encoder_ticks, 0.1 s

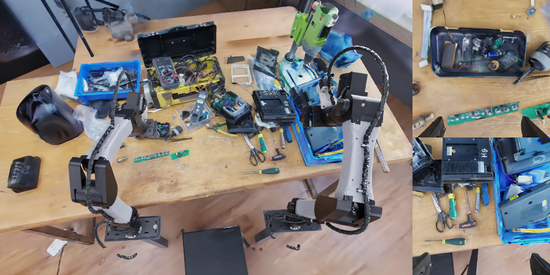R joints -14 77 97 -84 -7 -12, 274 -358 311, 47 1 -88, -1 -100 -1, 93. L joints -9 94 73 -50 -2 -7, 363 259 128, 33 -1 -95, -3 -100 0, 74. Camera -146 19 989, 48 -1 -88, -5 -100 -1
1892,2923,3156,1098,1974,1917,93,1946,3116,2874,1481,2025,1968,74

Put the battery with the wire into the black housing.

1892,2923,3156,1098,1974,1917,93,1946,3090,2880,1472,2018,1965,75
